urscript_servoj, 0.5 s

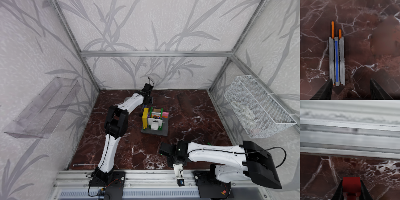R joints 70 86 49 -54 -2 -115, 73 -88 50, -4 -1 -100, -7 100 -1, 24. L joints -25 133 112 -40 -6 -20, 523 75 80, 48 -12 -87, -10 -99 8, 59. Camera -51 61 800, 64 -1 -77, -1 -100 0
servoj([1.2215, 1.5018, 0.8493, -0.9457, -0.0386, -2.0006]) # right
rq_move(190) # right
servoj([-0.4393, 2.3274, 1.9612, -0.6906, -0.0980, -0.3438]) # left
rq_move(94) # left

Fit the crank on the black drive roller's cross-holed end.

servoj([1.2194, 1.4942, 0.8562, -0.9520, -0.0379, -2.0032]) # right
rq_move(220) # right
servoj([-0.4368, 2.3267, 1.9605, -0.6982, -0.1087, -0.3448]) # left
rq_move(91) # left
